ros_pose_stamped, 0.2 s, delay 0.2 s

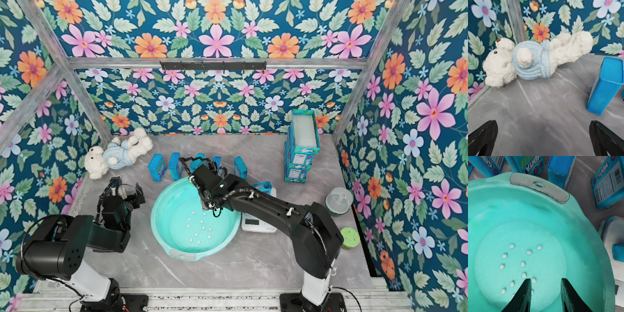R 310 0 147, 46 14 -88, 20 -98 -5, 31. L 378 350 106, 93 28 -24, 28 -96 -6, 94. Camera -112 -61 905, 63 -1 -78, -1 -100 0
right_pose: {position: {x: 0.3100, y: -0.0001, z: 0.1471}, orientation: {x: -0.964, y: -0.090, z: -0.244, w: 0.050}}
right_gripper: {position: 0.0313}
left_pose: {position: {x: 0.3777, y: 0.3496, z: 0.1056}, orientation: {x: -0.782, y: -0.090, z: -0.606, w: 0.111}}
left_gripper: {position: 0.0936}

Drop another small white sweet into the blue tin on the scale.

right_pose: {position: {x: 0.2925, y: 0.0355, z: 0.0979}, orientation: {x: -0.975, y: -0.057, z: -0.214, w: 0.017}}
right_gripper: {position: 0.0325}
left_pose: {position: {x: 0.3778, y: 0.3496, z: 0.1057}, orientation: {x: -0.782, y: -0.090, z: -0.606, w: 0.111}}
